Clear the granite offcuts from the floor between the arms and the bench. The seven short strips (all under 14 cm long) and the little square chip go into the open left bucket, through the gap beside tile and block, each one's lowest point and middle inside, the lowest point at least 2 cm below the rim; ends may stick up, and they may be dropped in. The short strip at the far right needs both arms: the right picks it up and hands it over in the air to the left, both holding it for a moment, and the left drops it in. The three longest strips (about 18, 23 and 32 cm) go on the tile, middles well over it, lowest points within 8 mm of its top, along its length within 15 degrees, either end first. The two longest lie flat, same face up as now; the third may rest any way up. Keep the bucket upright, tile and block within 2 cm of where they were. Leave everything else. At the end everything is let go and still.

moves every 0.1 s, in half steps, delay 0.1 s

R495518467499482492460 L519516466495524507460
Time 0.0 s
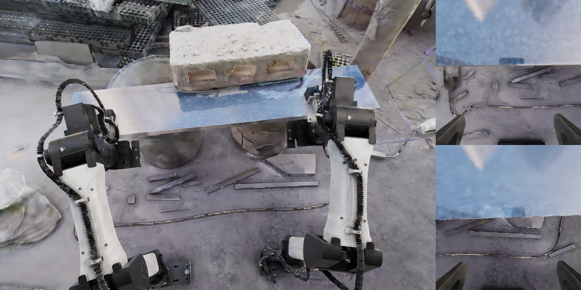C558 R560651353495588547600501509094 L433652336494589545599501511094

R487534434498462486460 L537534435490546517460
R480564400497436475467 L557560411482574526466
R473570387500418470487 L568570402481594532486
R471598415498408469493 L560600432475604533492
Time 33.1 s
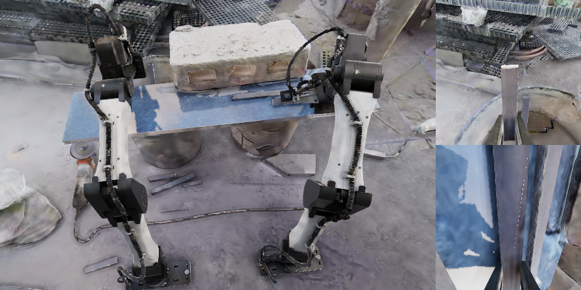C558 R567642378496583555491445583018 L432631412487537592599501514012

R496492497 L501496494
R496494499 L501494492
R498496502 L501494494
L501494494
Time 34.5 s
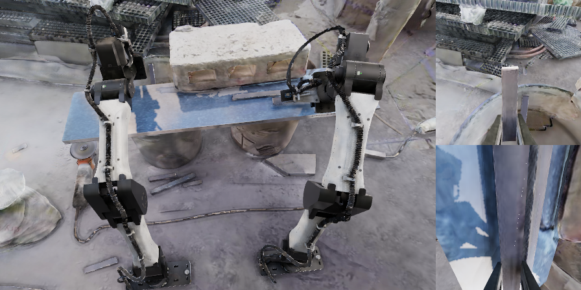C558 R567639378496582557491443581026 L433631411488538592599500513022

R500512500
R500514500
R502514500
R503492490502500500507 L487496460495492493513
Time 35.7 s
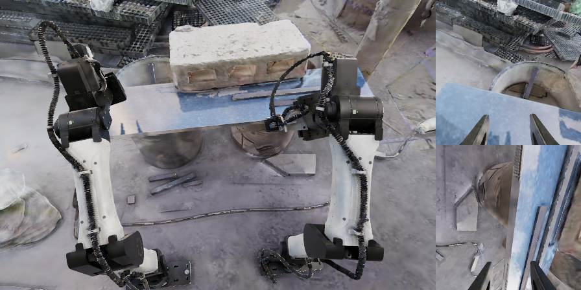C558 R550637353487581557479441578039 L425621373478544587593484532043

R414580454489500490500 L458584335467462465500
R412582482491504489500 L464596337467462463500
R411578500495510489500 L467610344465460459500
R408576511499512492500 L470634356464458455500
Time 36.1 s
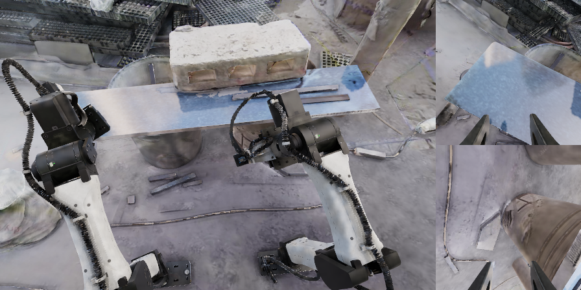C558 R531653341485589543466455582039 L417626346467554577582476552043

R401580518501514492500 L470650369462458452500
R394584524499514492500 L472664381461456450500
R388586523501514492500 L475666389463456448500
R384586520501514492500 L478666396465456449500
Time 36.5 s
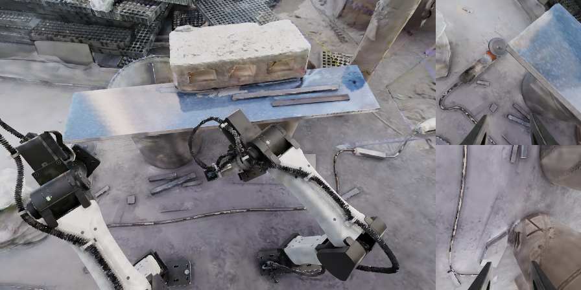C558 R513668338489593534460464584039 L410644325462570560561470573043

R383586516503514492500 L480666396467454449500
R383590514503514494500 L486664399467454449500
R383592512503512494500 L489664402469454449500
R381592512503510496500 L493662402469454449500
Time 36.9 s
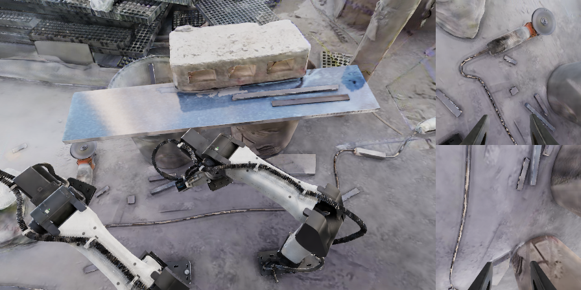C558 R494684336495596528457473586039 L405667309465585540533472590043

R377590511505510497500 L493662402469452449500
R370584518504508503500 L493660404470452451500
R370582522503506505500 L489660404468450453500
R374578535499504508500 L491654402470452457500
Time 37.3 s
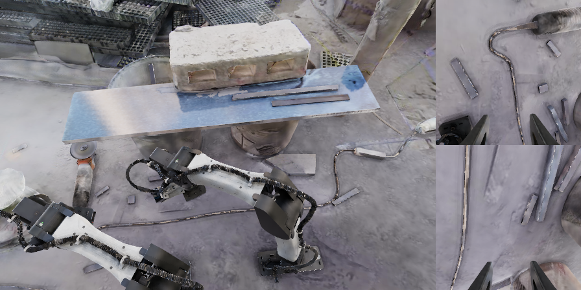C558 R476701334501597523456480587039 L403690295480595522503479598043

R377574541495502509500 L494646400467452459500
R396554548492502513500 L498624411470460466500
R414538549490500515500 L505604422472468470500
R451518534492500511500 L512568445479480479500
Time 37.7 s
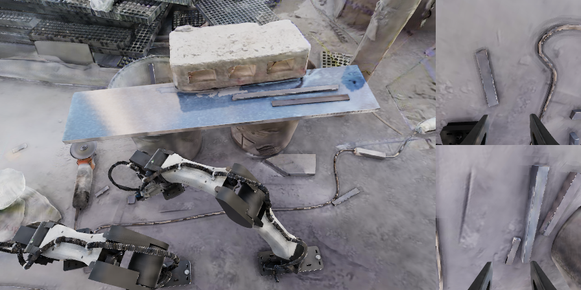C558 R457713339498598519456482588039 L400710284494599509478490597043

R476508525495500505500 L518542460482488483500
R496506516 L524526471486494486500
R499508510 L530524472486494484500
R505512509 L534524472486494482500
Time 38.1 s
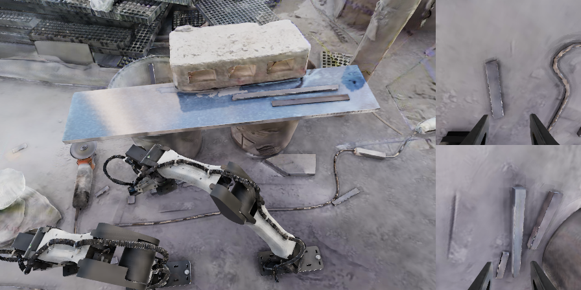C558 R452713342492598517458482589039 L398713281494600506473493596043

R507514509 L536526473486496482500
R507510509 L532522476488496482500
R505506507 L525514483492498487500
R503500505 L518506490495498491500
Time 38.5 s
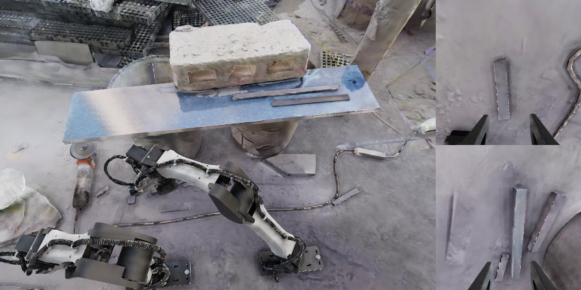C558 R452715342493598516457483589039 L400716279497600502471498596043

R504498501 L517502496497500494500
R504498501 L514502498499500494500
R504500501 L510500499
L506500501
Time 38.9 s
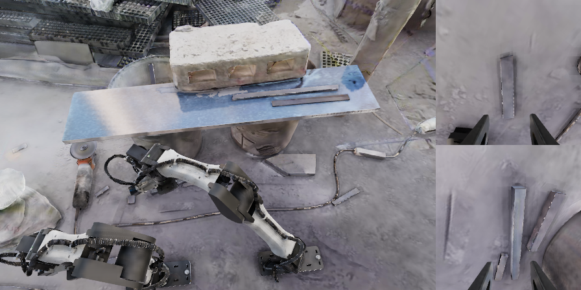C558 R452715343493598516457483589039 L401717278500600500471500596043

hold
hold
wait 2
R496522516500502500500 L496522499502496500500
R492544531500504500500 L494546497502492500500
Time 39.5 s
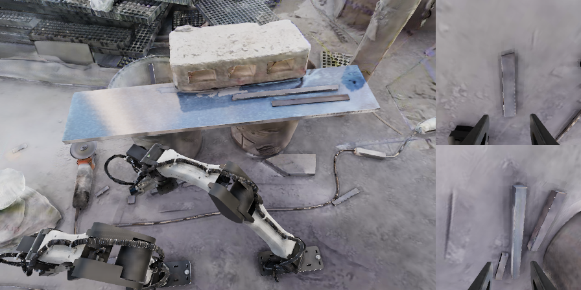C558 R452715343493599516457483589039 L402717277501600499471501596043

R492554531 L490554497502492502500
R490552527 L478550501503494508500
R486532516503502506500 L467532505504496515500
R480520511505500509500 L465524505504496515500
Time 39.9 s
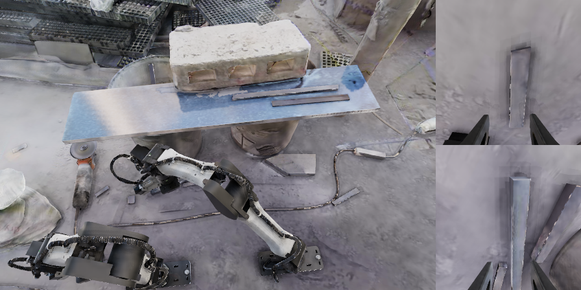C558 R453723346498599513458487590039 L405725276507600499468503595043

R485520508505500507500 L467518505502498512500
R489526505503500505500 L471516506503498510500
R492530503 L475516505503498510500
R494534501 L477516505503498510500
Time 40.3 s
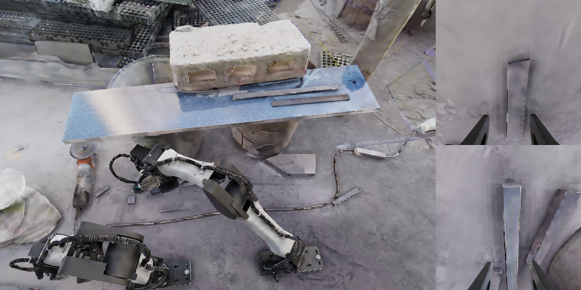C558 R452724347496599515459485590039 L404727276505600499467503594043

R494528501 L477512505503498508500
R494520501 L477506505503498508500
R494514503 L477504505503500508500
R494514503 L477504505503500508500
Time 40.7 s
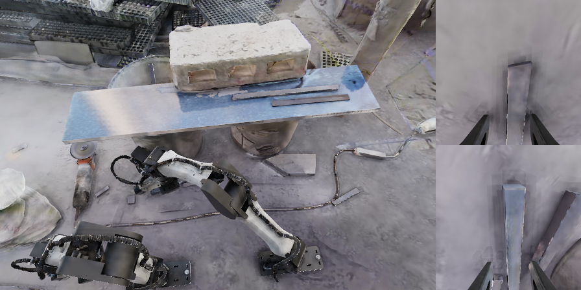C558 R452726347496599515459485590039 L404729276505600499467503594043

R494514501 L477504505503500508500
R496514501 L477504505503500508500
R496510501 L477504505503500508500
R496504501 L477504505503500508500
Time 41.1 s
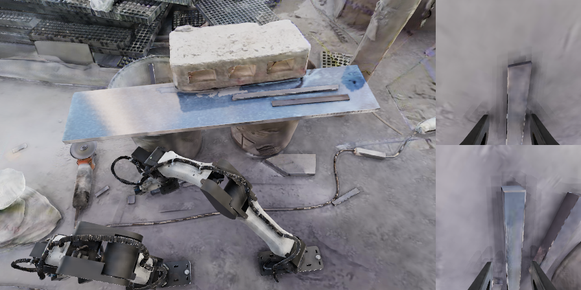C558 R452727347496599515459485590039 L404729276505600499467503594043

R494500501 L477504505503500508500
L477504505503500508500
L477504505503500508500
L477504505503500508500
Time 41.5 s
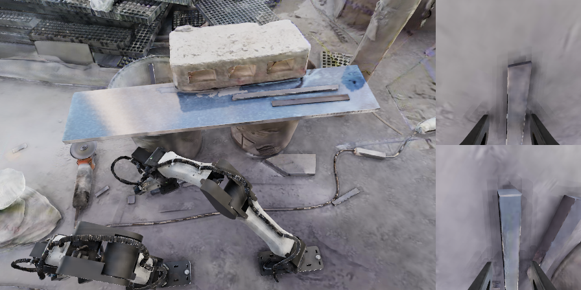C558 R451727348494599516459483590039 L404729276505600499467503594043

L477504505503500508500
L477504505503500508500
R502500498500500500461 L477504505503500508460
R502500498500500500461 L477504505503500508460
R502500500500500500483 L479502503503500508479
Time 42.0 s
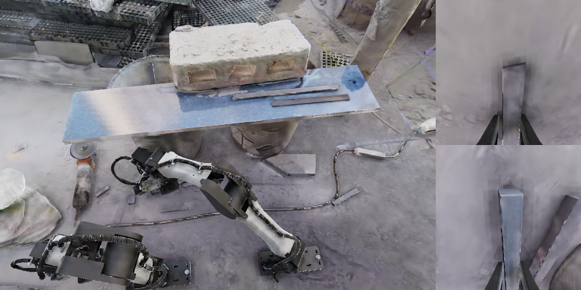C558 R451728347494599516459483590015 L404729276504600499467502594019

R502498498500500500488 L481502503503500506484
R500498498500500500488 L483502504501500506484
R500500498500500500488 L483502504501500506484
R502490500 L484492502501498506490
R502480502 L484480502501498506490
R502466500 L483464504501500506490
R498452498 L483450506503500506490
R499440482504500501490 L484430516505504511490
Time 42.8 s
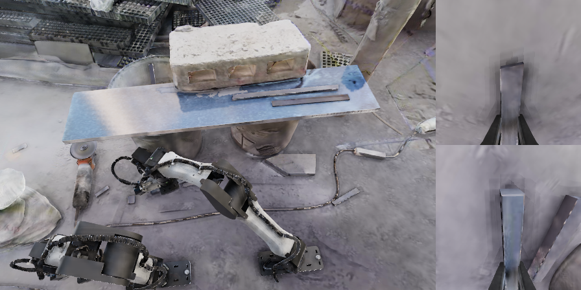C558 R451728347495599516459483590013 L402728277503600499467502594017

R500430468508500501490 L497416524507510511490
R511416451516502502490 L508396544511518512490
R518402432523504505490 L516386559514524514490
R532366442529506510490 L522368576518532517490
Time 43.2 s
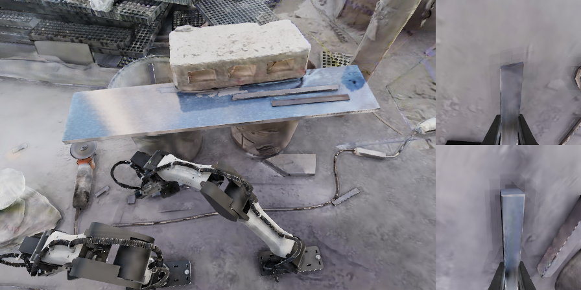C558 R454726342499599517457485589013 L398718279493600501471497596016

R537336469534508519490 L529354585522534519490
R550318501535512525490 L536344590525538522490
R568314518533514525490 L540342592527540522490
R581322525531514521490 L546346591527540522490
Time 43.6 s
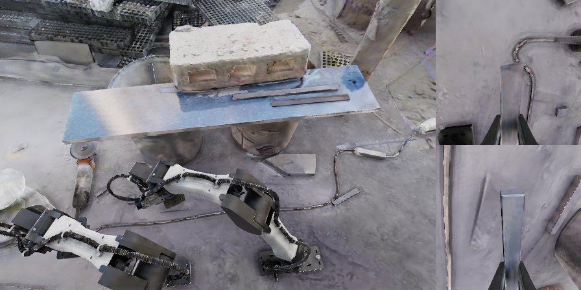C558 R461709333496596528457473586013 L397696292479597513490485598016

R593332529528514516490 L548346591527542522490
R607342531527514512490 L552348590527542524490
R613346528525512512490 L552346588529542526490
R615346526525508510490 L552344588530540528490
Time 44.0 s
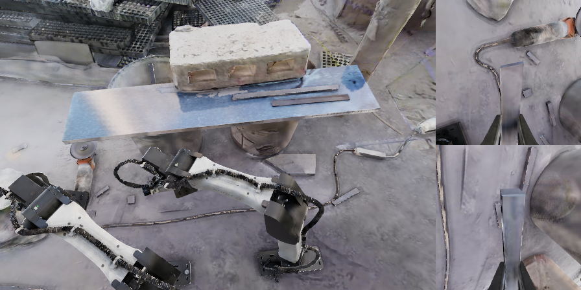C558 R472687337489591540466459585013 L400674307470591529515474595016

R616346524525506510490 L553344586532540529490
R614344522527506510490 L552346590530542530490
R612338522529506512490 L548354591528542528490
R606328523532504515490 L547360597526540530490
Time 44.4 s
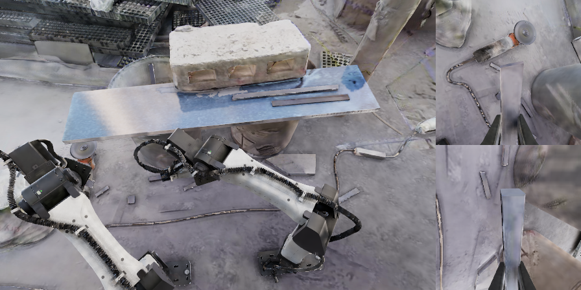C558 R488670342488587548472451582013 L406651323464579550541465584016

R604324523536504515490 L545362599528540532490
R596320521539506513490 L546366605529540536490
R590322519539506511490 L539366608529538540490
R580320523541508510490 L537372622532536543490
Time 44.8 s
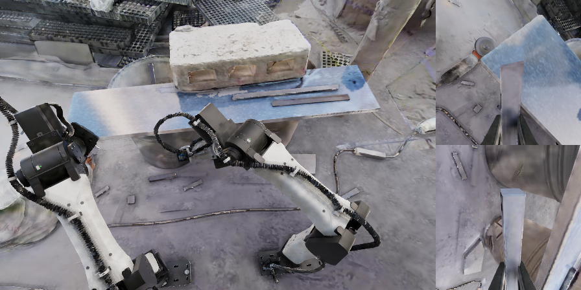C558 R501648347484578560478438575013 L413634340469568566562462569016

R577322525543510508490 L536374634534536545490
R555362552534514505490 L537390642534536545490
R533408579522520501490 L538398651536534547490
R501492591498520498490 L541412655536534547490
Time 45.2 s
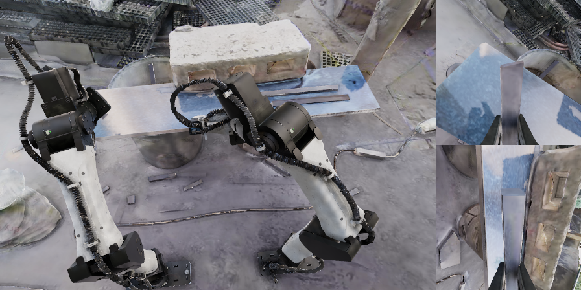C558 R509622354482564575488423563013 L419623363474557578580468551016

R478550584484518498490 L545418658536534547490
R480572554478512499490 L547426656538534546490
R483560532479508503490 L551434655538534546490
R494538515487506508490 L557452645536532545490
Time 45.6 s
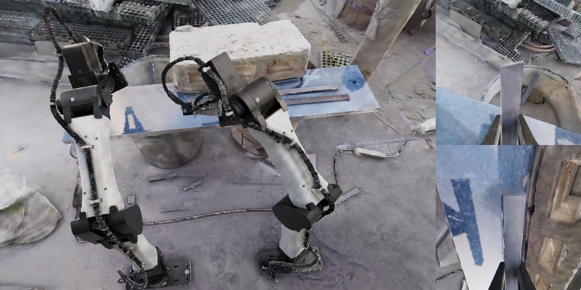C558 R506633368493572569487431571013 L425623389480548585592479533017

R496526512491504507490 L560464638534532543490
R499518510493504507490 L556468609531528539490
R498504512497504508490 L549462586530526532490
R499494508501504510490 L536442549531518524490
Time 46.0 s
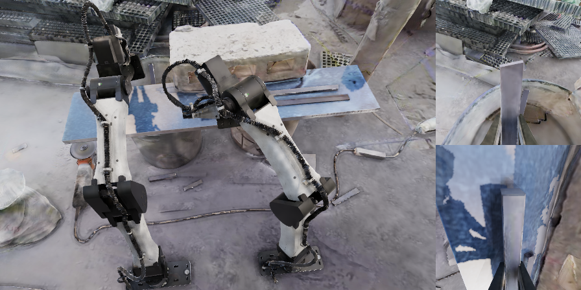C558 R505641369496578562486438577013 L432632410487543589598493518017

R499490506503502508490 L529424524530514516490
R499490506503502508490 L525418510529510512490
R499490506503502508490 L524426503525508510490
R499490506503504508490 L524432501521508507490
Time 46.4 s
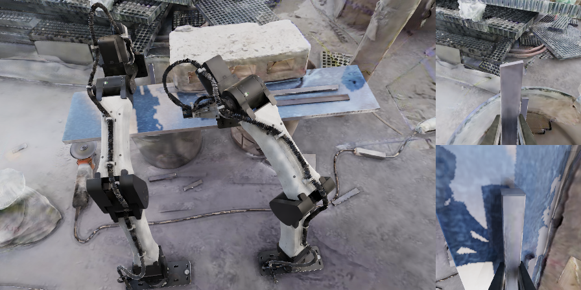C558 R505641370496579562487438578013 L433632414487539591599498515017

R499490506503504506490 L524434501521508507490
R499488506503502506490 L522440499520506505490
R497488506503502506490 L514452498516504504490
R497488504503502505490 L507466493510502501490
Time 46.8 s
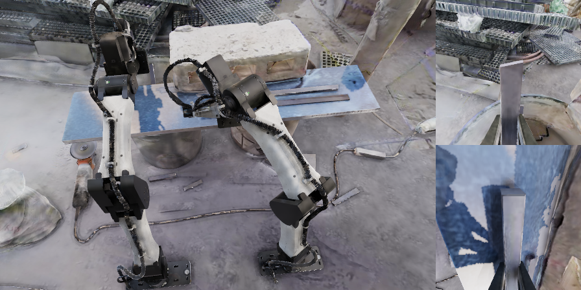C558 R505641370495579561488439578013 L435627415489533594599500512017

R497488504505502505490 L501476490
R498488502 L499480490
R498488502 L499484490
R500490502 L501484490
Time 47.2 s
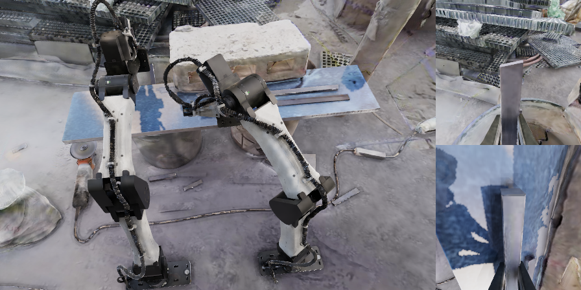C558 R505641370495579561490439578013 L436626416489531594599500512017

R500490500 L501486490
R500490500 L501492494
R500492498
R502494498 L500508500
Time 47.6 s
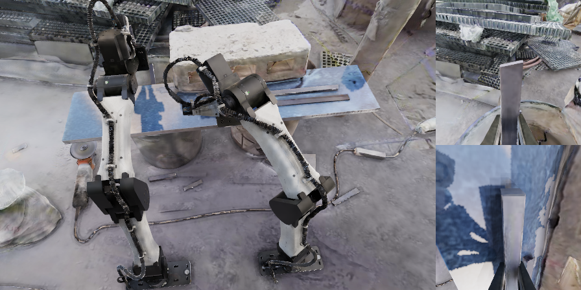C558 R505641371494578562490438578013 L436623414489529595599500512017

R503494496 L500510502
R503494496 L500510502
R503496496 L500510502
R503496496 L500510502
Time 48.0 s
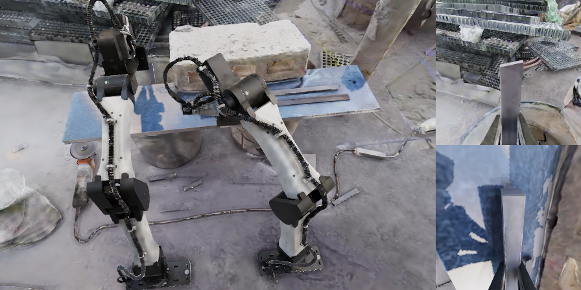C558 R505641371494578562490437577013 L436622414489529595599500511017

R503496496 L500510502
R503496496 L500510502
R503496496 L500510502
R503496496 L500510502
R503496496500500498516 L500510502496500499520
R505496497500500498516 L498510502496500499520
R505498497500500498513 L500508502496500499517
R504498499 L500510502
L500512502
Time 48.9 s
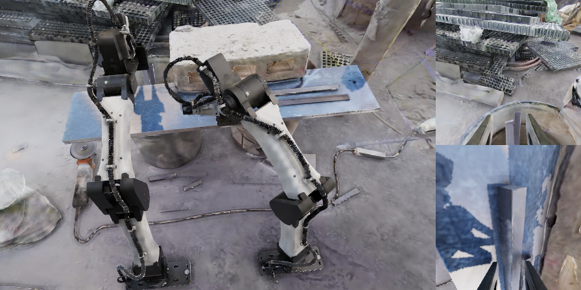C558 R505640371494578563491437577028 L436622414489528595599500511035

L499514504
R500482488504498503515 L489512462491504505500
R501460476511498506515 L479508420486508510500
R541456453510516516508 L474504369480512513500
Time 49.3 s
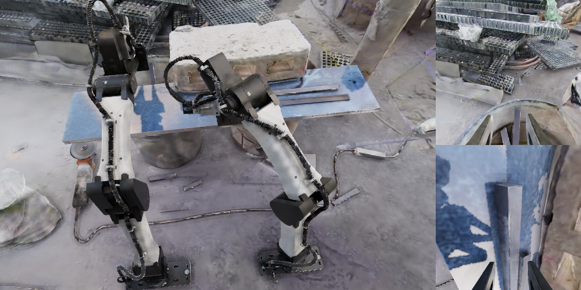C558 R505639371494577564491436576038 L436624413491532594600500510035

R578458432509532523500 L463482329483512520500
R618488420500554530500 L465476313487514522500
R634514422495566534500 L474494313485516524500
R642548435489576537500 L478524321479518523500
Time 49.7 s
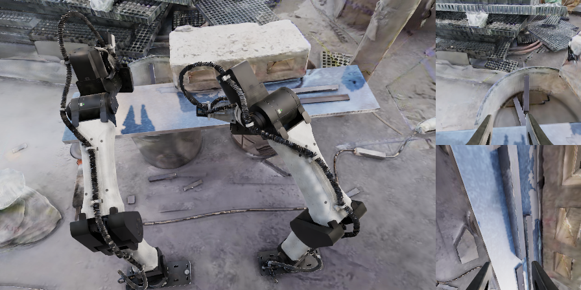C558 R518632358495573569509432573042 L430621387491538592599508506035

R638570440485580536500 L479550330473518522500
R629584445483582538500 L482570336471518522500
R620590448484582540500 L488578337471520522500
R614600449484584542500 L491600345468522524500
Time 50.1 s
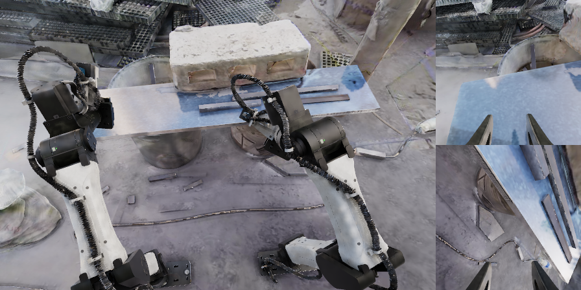C558 R544640346512576563549440563042 L424624359490545589598519501035

R606606450486584542500 L492614355466524524500
R599612455488586545500 L490644385462526523500
R594618461488586545500 L484664409463528521500
R593622473487588547500 L481678435461532519500
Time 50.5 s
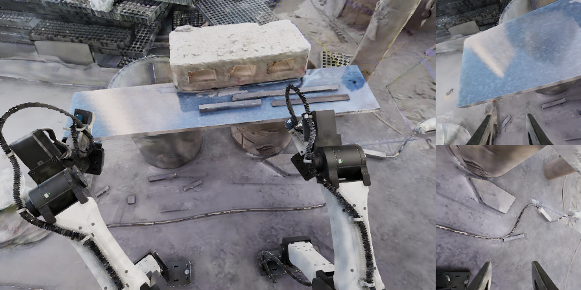C558 R566655335527583548583454532042 L418639336487557581595530494035

R591624484489588547500 L473678448463532519500
R592626505491588547500 L469672463463534519500
R596630519491588547500 L461668472465534519500
R600634536489586547500 L447666491465534521500
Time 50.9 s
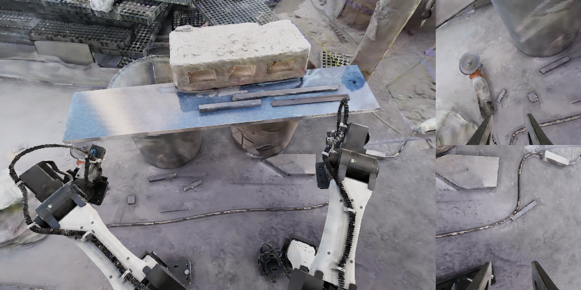C558 R585672329531591527595472487042 L414667327493573568592532476035

R605638543492588545500 L433670501462530523500
R605640547492586543500 L423668516456528526500
R603636545496588540500 L416664525452528528500
R599630544497586538500 L414656538447528531500
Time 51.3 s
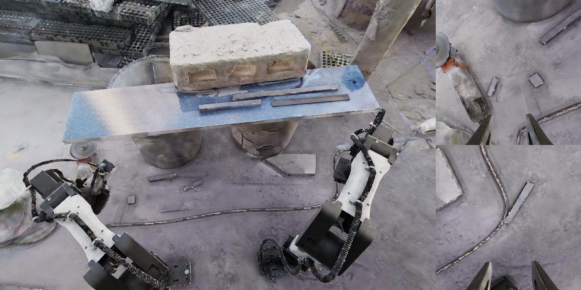C558 R604693333519598506583487446042 L405693328498585553586528457035

R599622546499584534500 L419650545445528533500
R579604539502572529500 L426600554444526541500
R559592528500560526500 L427554561445524545500
R524562515501540520500 L446518537461516537500
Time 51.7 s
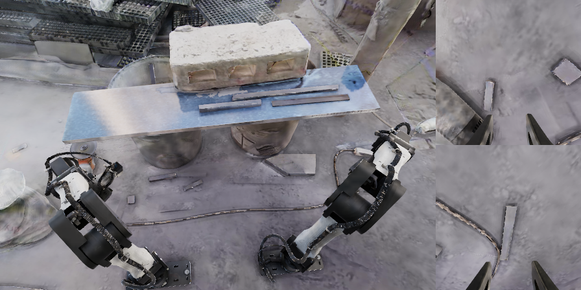C558 R621710339508600499557495418042 L396715338495596528574522437035

R503540508500524516500 L467510502472508524500
R486526502500512516500 L488516470478500511500
R484524500498506516500 L495520467481500505500
R482526498498504516500 L500518470484500502500
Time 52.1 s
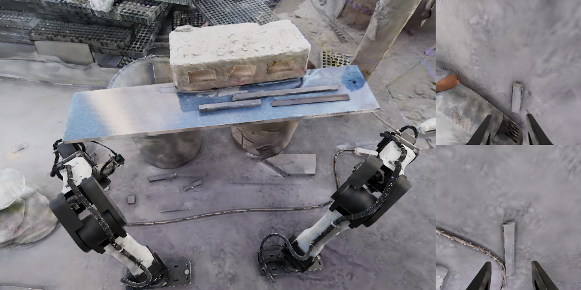C558 R625714341506600500547497412042 L390714345484596522567527431035

R482526496498504516500 L504520472486500500500
R483526494496502516500 L505518477488500498500
R487520492496502512500 L507518479488500496500
R489510492497500508500 L509518481491500495500
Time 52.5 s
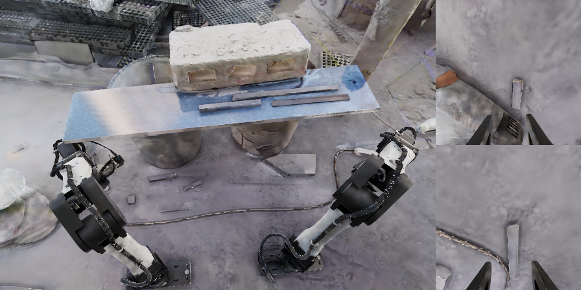C558 R624716342502600500545499411042 L389714343482596519567527430035

R491502493 L510516485493500495500
R491500493 L507510491
R493500493 L503504496
R495500493 L500500500
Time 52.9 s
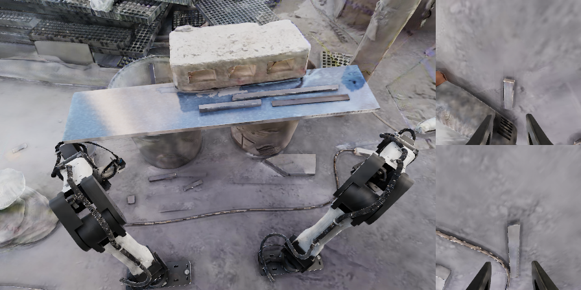C558 R623717341500600500545500411042 L391716341483597515567523429035

R497500495
R499500496
hold
hold
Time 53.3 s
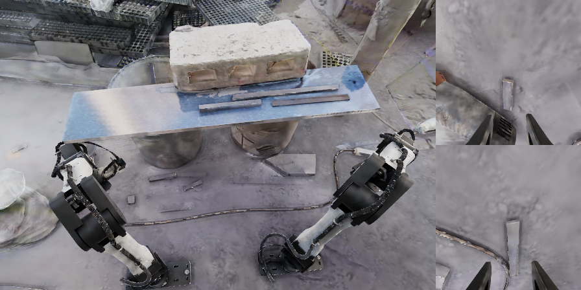C558 R623717341500600499545500411042 L391716341484598515567522429035

hold
R498524498 L493522505492500499500
R499548496498496500500 L487546508482500498500
R499560496 L484552510478500499500
R508560503 L484538514482500501500
R515548510505496493500 L486514514487500504500
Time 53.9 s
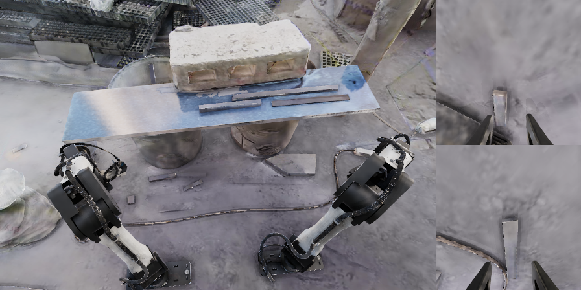C558 R621722339497600497545498411042 L390725340487599505568512428035

R516536512507496493500 L488502516491500505500
R516530512507496493500 L494500515491502505500
R516528512505496493500 L498502512492502503500
R513528510503496494500 L499504510492500503500
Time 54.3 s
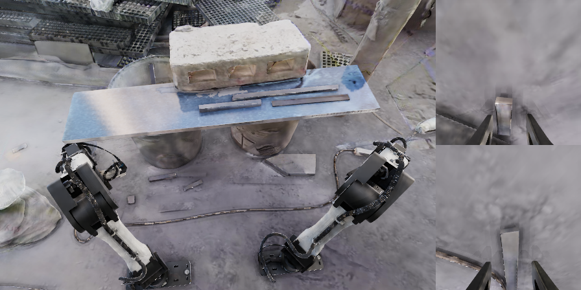C558 R621726339497600497545499411042 L388728341487599500568509427035

R511528510503496494500 L499508510492500501500
R509524507503496496500 L499506510494500501500
R509520507503498496500 L499506510
R509516507503498496500 L501506510
